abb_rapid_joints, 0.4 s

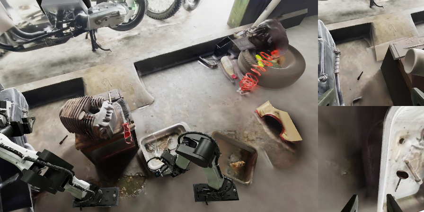R joints 56 117 26 15 9 -59, 168 -92 -235, 27 11 -96, 88 37 30, 37. L joints 65 91 94 -61 48 48, 269 566 189, 83 0 -56, 2 -100 3, 94. Camera -143 -3 865, 56 -3 -83, -4 -100 0
T_ROB_R: MoveAbsJ [55.9,117.1,26.5,15.2,9.4,-58.6], vmax, fine, tool0;
T_ROB_R: g_MoveTo 36.5;
T_ROB_L: MoveAbsJ [64.9,90.6,93.9,-61.0,48.4,48.0], vmax, fine, tool0;
T_ROB_L: g_MoveTo 94.0;

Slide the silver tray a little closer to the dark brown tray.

T_ROB_R: MoveAbsJ [55.9,116.5,26.9,17.8,12.0,-58.0], vmax, fine, tool0;
T_ROB_R: g_MoveTo 35.9;
